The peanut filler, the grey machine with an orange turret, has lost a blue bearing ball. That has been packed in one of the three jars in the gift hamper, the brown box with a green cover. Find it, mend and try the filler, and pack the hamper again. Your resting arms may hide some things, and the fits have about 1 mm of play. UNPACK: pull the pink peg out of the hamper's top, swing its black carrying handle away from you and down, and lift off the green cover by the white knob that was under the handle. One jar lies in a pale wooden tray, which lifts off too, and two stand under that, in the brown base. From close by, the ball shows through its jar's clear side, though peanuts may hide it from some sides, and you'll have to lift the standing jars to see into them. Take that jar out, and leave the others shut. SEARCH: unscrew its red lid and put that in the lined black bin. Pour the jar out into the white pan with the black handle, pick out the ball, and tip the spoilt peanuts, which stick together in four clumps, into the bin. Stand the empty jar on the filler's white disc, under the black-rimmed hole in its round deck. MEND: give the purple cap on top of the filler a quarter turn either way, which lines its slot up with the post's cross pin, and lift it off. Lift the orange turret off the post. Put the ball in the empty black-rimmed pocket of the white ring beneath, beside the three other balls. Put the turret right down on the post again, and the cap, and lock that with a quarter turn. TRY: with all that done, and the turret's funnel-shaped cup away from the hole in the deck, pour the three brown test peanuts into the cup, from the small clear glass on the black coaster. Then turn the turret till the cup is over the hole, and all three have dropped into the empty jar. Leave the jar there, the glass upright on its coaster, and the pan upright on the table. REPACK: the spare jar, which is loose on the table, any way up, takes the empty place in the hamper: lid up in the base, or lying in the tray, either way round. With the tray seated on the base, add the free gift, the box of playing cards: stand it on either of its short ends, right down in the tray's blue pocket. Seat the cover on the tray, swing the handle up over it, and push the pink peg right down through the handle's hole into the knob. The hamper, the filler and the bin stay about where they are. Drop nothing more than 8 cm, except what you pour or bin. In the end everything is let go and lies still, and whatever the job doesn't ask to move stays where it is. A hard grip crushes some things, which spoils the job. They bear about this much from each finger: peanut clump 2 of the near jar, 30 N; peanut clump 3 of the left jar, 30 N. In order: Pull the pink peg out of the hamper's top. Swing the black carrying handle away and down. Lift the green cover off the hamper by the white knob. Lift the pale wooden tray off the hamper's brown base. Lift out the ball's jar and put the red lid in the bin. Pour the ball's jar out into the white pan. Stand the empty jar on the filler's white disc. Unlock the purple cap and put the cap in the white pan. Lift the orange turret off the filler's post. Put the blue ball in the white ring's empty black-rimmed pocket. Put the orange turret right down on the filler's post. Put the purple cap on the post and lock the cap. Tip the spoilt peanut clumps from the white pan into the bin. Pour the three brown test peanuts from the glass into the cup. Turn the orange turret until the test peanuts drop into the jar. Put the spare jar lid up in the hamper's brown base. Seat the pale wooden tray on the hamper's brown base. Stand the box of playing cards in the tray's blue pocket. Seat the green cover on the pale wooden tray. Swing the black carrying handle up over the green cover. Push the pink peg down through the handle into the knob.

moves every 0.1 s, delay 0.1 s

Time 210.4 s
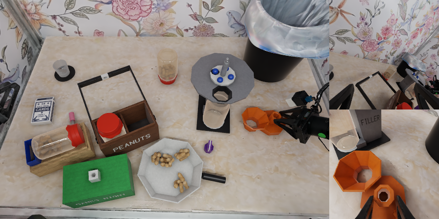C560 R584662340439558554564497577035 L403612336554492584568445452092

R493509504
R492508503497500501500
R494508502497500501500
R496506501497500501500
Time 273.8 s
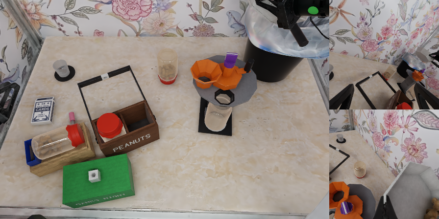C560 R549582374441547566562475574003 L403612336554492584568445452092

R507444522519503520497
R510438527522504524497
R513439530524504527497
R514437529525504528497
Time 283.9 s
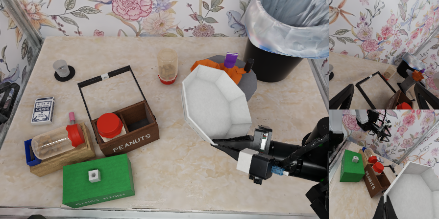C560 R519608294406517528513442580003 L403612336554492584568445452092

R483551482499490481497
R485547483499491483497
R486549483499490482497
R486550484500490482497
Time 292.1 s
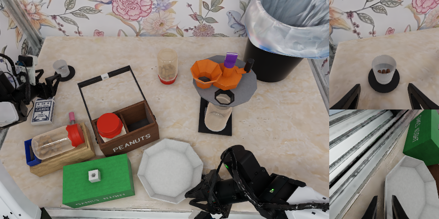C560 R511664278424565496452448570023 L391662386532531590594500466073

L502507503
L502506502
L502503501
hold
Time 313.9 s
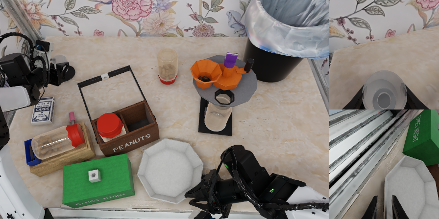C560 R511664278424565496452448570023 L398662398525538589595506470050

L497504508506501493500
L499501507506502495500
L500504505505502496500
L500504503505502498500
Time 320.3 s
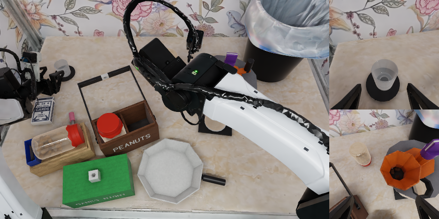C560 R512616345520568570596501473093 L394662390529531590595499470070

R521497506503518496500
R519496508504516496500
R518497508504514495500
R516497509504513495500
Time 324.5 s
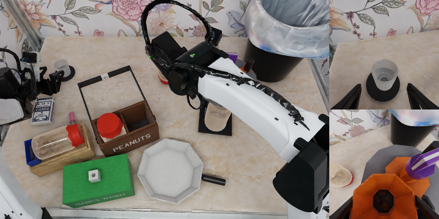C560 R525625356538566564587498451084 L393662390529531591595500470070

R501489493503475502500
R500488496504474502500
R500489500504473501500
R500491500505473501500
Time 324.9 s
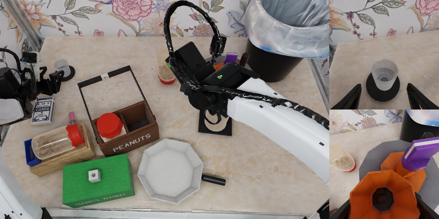C560 R527625349518568571597498477084 L393662390529531591595500470070

R500491501505472501500
R500490500505471501500
R499488501505471501500
R499489500505471501500
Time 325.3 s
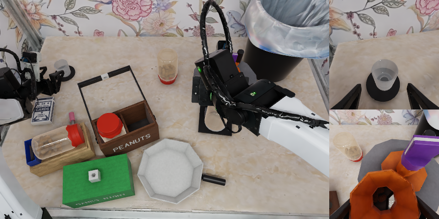C560 R530626346498569573600499504084 L393662390529531591595500470070

R499489501505470502500
R500490500505470502500
R500489500505469502500
R499489501506471502500
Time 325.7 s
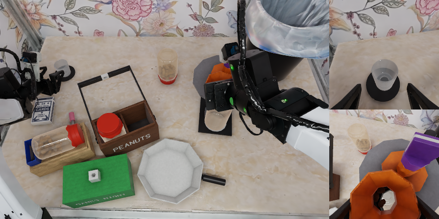C560 R534626344478569569595500530084 L393662390529531591595500470070

R496489502506477502500
R494489502506479502500
R495490502505479502500
R497490501505479502500
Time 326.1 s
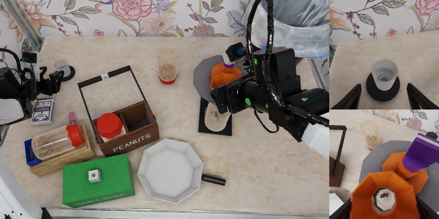C560 R536625344467568565589499546084 L393662390529531591595500470070

R498491500504480502500
R497491499504481502500
R495492500503485502500
R492491501503490502500
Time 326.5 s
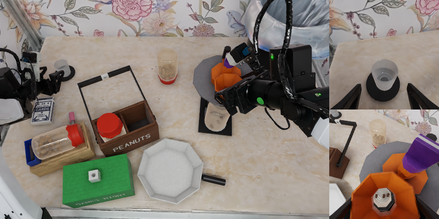C560 R538625343457567560580499560084 L393662390529531591595500470070

R490491501502493502500
R491492502502495502500
R491491503502496503500
R492491504502496503500
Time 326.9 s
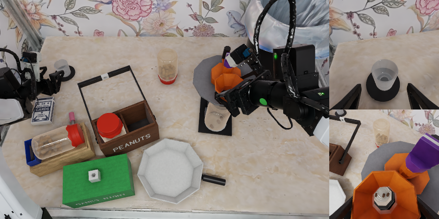C560 R538625342454567558577498564084 L393662390529531591595500470070

R493492504501497502500
R495495503
R497500501
R499503500
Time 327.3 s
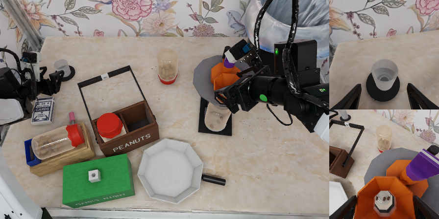C560 R536622344451565558575499566084 L393662390529531591595500470070

R500503500
R501503500
hold
hold
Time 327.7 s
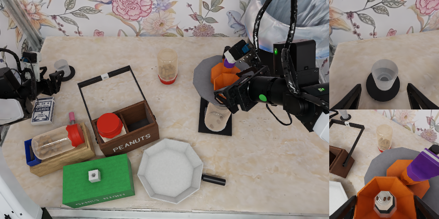C560 R536623344451566557575499566084 L393662390529531591595500470070

hold
R500501500500500500509
R500501500500501500509
R500500500500501500506
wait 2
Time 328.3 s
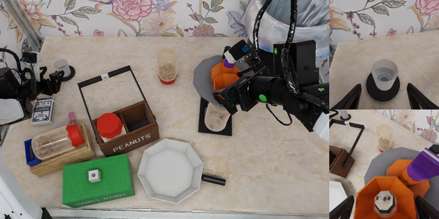C560 R536623344451566557575499566093 L393662390529531591595500470070

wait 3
R505492496
R508484492
R512473486
R514460483
R510460485503501501500
R503468487502501501500
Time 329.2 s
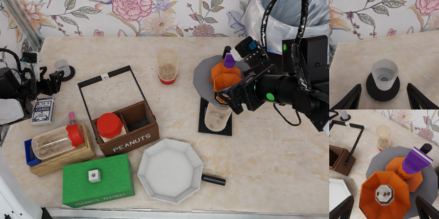C560 R540615341452565559577499564093 L393662390529531591595500470070

R490481492500504501500
R482487498499507501500
R470490505500511501500
R465492513501514502500
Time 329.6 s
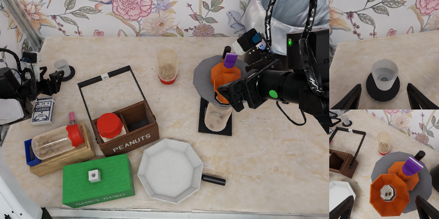C560 R536611339454565560578499562093 L393662390529531591595500470070

R471495517501515502500
R472497522502517502500
R472495524504519502500
R465493525505519502500
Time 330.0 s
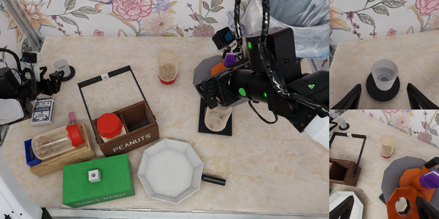C560 R524612341460567563584500554093 L393662390529531591595500470070

R476493521505516502500
R478496522505518502500
R478499523505520502500
R471501526506521502500
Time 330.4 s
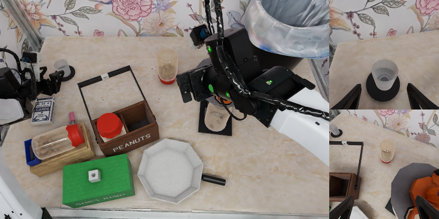C560 R514614347469566568590498543093 L393662390529531591595500470070

R468509526506522502500
R474514527506524502500
R482512526506523502500
R486514527508523502500
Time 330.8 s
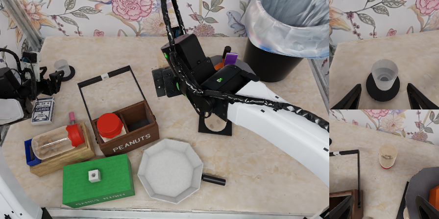C560 R501622354484565574597497524093 L393662390529531591595500470070

R487517527509523502500
R488518526509522502500
R489522527509521502500
R492523528509521502500
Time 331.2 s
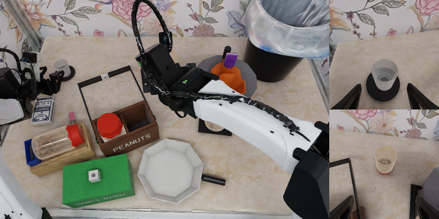C560 R496631361498561579600496506093 L393662390529531591595500470070

R493523530509521503500
R496522531509519503500
R499520529508516502500
R502516526507514501500
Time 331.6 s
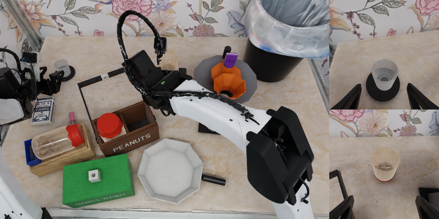C560 R494639369509558581600497491093 L393662390529531591595500470070

R503511523507512501500
R504508519506510500500
R507505514505508499500
R508504514504507499500
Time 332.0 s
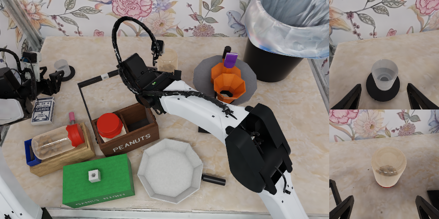C560 R492645375515555582599499483093 L393662390529531591595500470070

R509504514504506499500
R508504515503506499500
R509506514503506499500
R508506513503505499500
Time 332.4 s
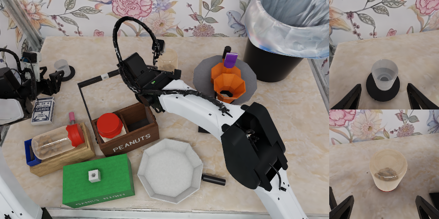C560 R492646377516553583598501480093 L393662390529531591595500470070

R509507512502505498500
R508506511502505498500
R507504509502504498500
R507503506502504498500
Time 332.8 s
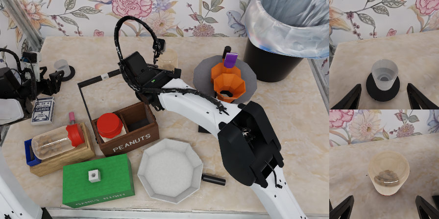C560 R493647379517553583598501479093 L393662390529531591595500470070

R507502505502504498500
R507502505502504498500
R507502505501504498500
R506502505501503498500
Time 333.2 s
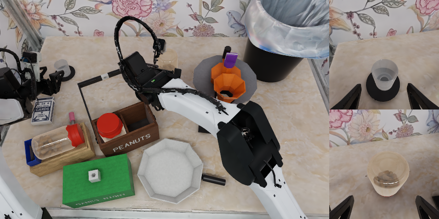C560 R493647380518552583598501478093 L393662390529531591595500470070

R506501503
R504501501
R502501499
R500501498
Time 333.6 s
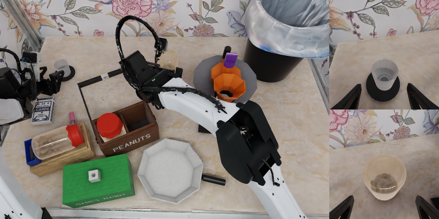C560 R495647381521551583597500475093 L393662390529531591595500470070

R499502498
R499501499
R499501499
hold
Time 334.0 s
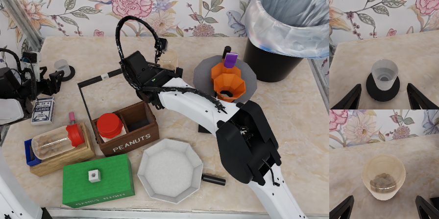C560 R495647381521551583597500475093 L393662390529531591595500470070

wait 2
R500503504
R501506508
R502510516
R503511521
R504510523
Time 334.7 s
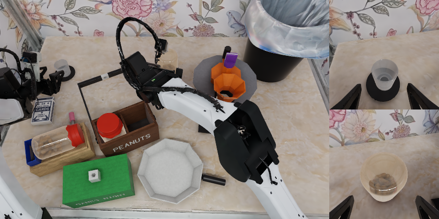C560 R495650383522552583597498475093 L393662390529531591595500470070

R502505516
R498503513501498502500
R495501512501497502500
R495501512501497503500
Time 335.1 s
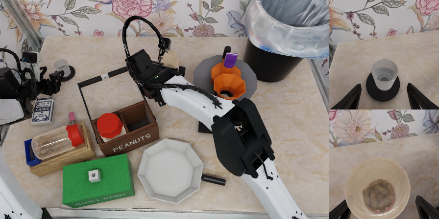C560 R498653387524551582596497473093 L393662390529531591595500470070

R497504512500497502500
R499504512500497502500
R498502511500497502500
R497502510500497502500
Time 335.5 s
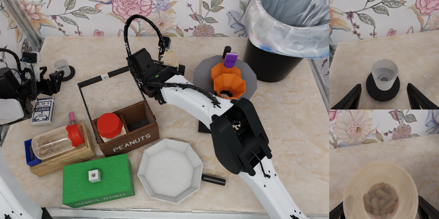C560 R498654390524551583596497474093 L393662390529531591595500470070

R496501510500498503500
R496501508500498502500
R497501506500498502500
R498502503
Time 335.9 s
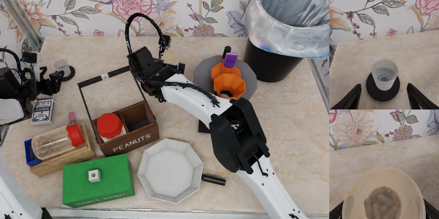C560 R498654392523550583596499474093 L393662390529531591595500470070

R498502503
R498502503499497501491
R498502503499497501491
R498501502499498501482
R499501502500499501482
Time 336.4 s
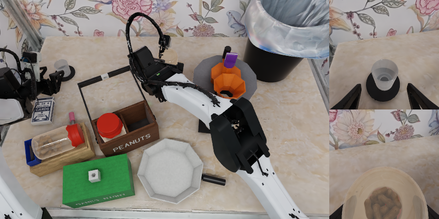C560 R497654392522551583597499475079 L393662390529531591595500470070

R499501501500499501482
R499501500500499501482
R499501500500500500491
R500501499500500500491
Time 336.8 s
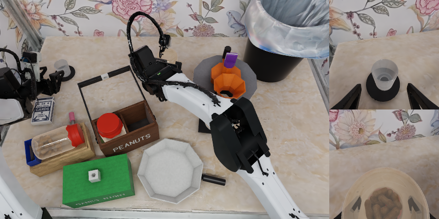C560 R497655393521551583597500476072 L393662390529531591595500470070

R501501499500500500491
hold
hold
R501501498
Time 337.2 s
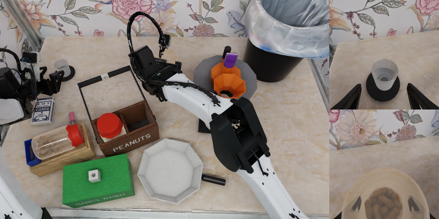C560 R497654393520551584597500476072 L393662390529531591595500470070

R501501498
R501501498
R501501498
R501501498
R501501498
R501501498
R501501498
R501501498
R501501498
R501498499 L503496494
R500495499 L506492487500500498500
R499488499500500500490 L513484476499500494500
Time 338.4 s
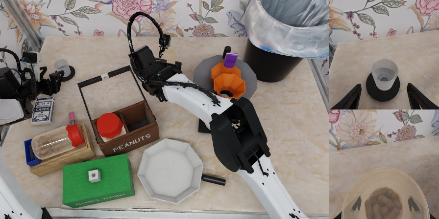C560 R497654393520551584597500476072 L394663389529532590595499470070

R499481500 L517473468500500492500
R498476500 L518459468502500491500
R498471501 L519454469503501489500
R497466502504499502490 L520458467502501486500
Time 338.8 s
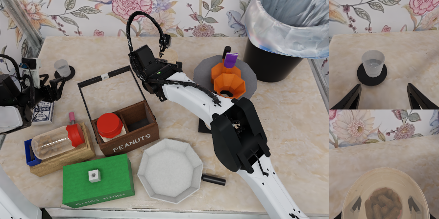C560 R498654392522553582597497476072 L398660380530533589595491471070

R495460504506499503490 L522464464500501484500
R495461506507500504490 L516474473500501487500
R494457505507499505490 L515474474499501486517
R493453505507499507490 L516474471498501484517
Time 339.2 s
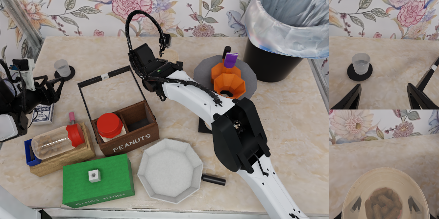C560 R498654391523556580597494476072 L404650371535528590593478471078

R492451505508499509490 L518473465497501482509
R490444502508499513490 L520468463498501481500
R489441499507499516490 L520468463497501479500
R488438497507499517490 L520473464496501479500
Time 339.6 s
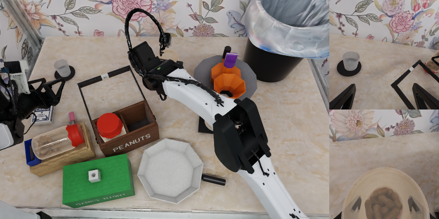C560 R498653389521559578597496478072 L408642363538524589589465471087

R486438493506500520490 L521475464496501479500
R484440490505499522490 L521476463495501478500
R483442488504499523490 L521476464495501479500
R482444486503499523490 L522475463496501479500
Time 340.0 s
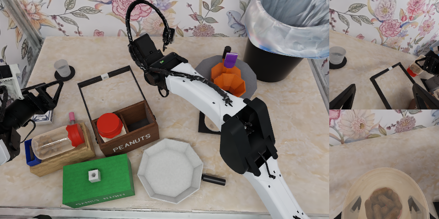C560 R497646386513564576597507477072 L414634353542519589581449472087

R482450483501499523490 L522476463496502478500
R481457481500499522490 L523479462495502478500
R479461479498499522490 L523480463495502478500
R478461477498499522490 L523482462494502478500
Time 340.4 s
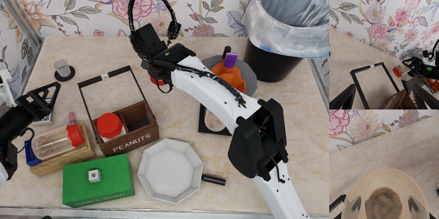C560 R495638380501570572593525474072 L421623341546510588569433471087

R477459477498499522490 L524484462494503478500
R477456477498499523490 L525486462494503477500
R477455477498499523490 L526489461494504477500
R478456477498499522490 L524491462493504477500
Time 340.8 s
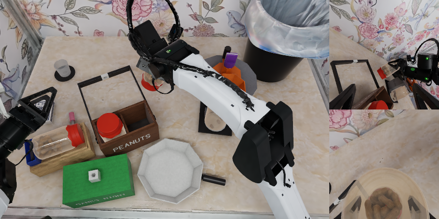C560 R491636373492575566589535471072 L426616331548503588557423471087

R477456476497499522490 L525492463493504477500
R476456474496498523490 L526493464493504476500
R477458475497498522490 L524497468492504478500
R474453472496498524490 L525497474491503476500
